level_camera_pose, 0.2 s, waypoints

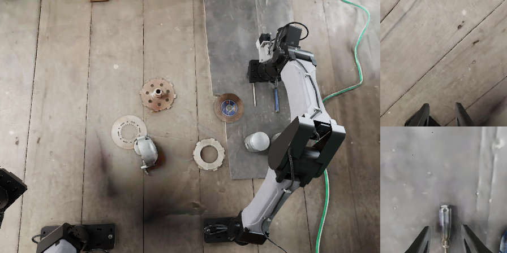R 325 746 333, -1 97 26, 100 0 4, 40. L -346 634 -32, -21 96 19, 66 0 75, 34. Camera 768, 13 97 19, 99 -13 0
R581686333499597526600500504040 L414659242479596519566500575034

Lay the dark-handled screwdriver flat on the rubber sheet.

R581676330498598522600501504041 L414659242479596519566500575035
